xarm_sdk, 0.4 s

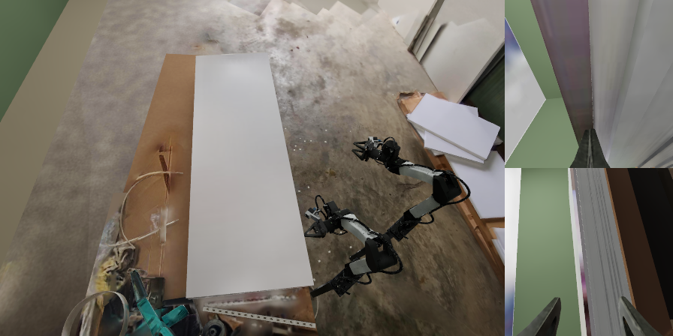R 471 -224 245, 93 31 -21, -19 -8 -98, 56. L 267 327 204, 28 96 -8, -9 -6 -99, 0. Camera 127 753 1402, 42 -31 -85, -59 -81 0
right.set_servo_cartesian([470.7, -223.6, 245.4, -101.9, -0.7, -71.2])
right.set_gripper_position(505)
left.set_servo_cartesian([267.1, 326.7, 203.9, -94.8, 3.8, -16.7])
left.set_gripper_position(0)

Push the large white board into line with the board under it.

right.set_servo_cartesian([470.7, -223.5, 245.1, -101.9, -0.7, -71.0])
right.set_gripper_position(509)
left.set_servo_cartesian([271.9, 330.9, 208.1, -95.5, 1.8, -15.3])
